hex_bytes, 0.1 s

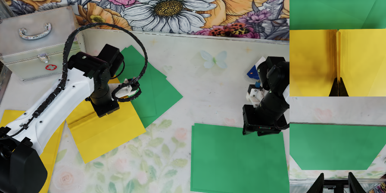R 312 665 176, -2 97 -25, 100 0 -8, 40. L -126 691 262, -1 100 0, 47 0 -88, 2. Camera 772, 0 92 40, 100 0 0

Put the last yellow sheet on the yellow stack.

8008008008008008009336F381B8108037FC8ACFFF
